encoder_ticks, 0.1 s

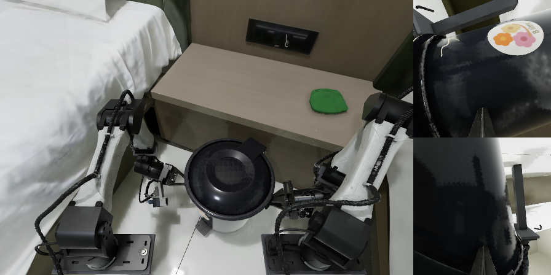R joints -35 158 53 -38 -52 38, 171 -187 223, 5 93 -37, -99 10 12, 0. L joints -1 179 95 -81 71 -87, 242 69 215, -32 -94 -9, 32 -2 -95, 0. Camera -86 -2 914, 60 1 -80, 0 -100 -1
1652,3846,2646,1621,1455,2486,0,2042,4087,3129,1132,2855,1061,0

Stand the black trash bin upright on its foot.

1630,3827,2638,1680,1430,2524,0,2045,4092,3136,1127,2871,1008,0
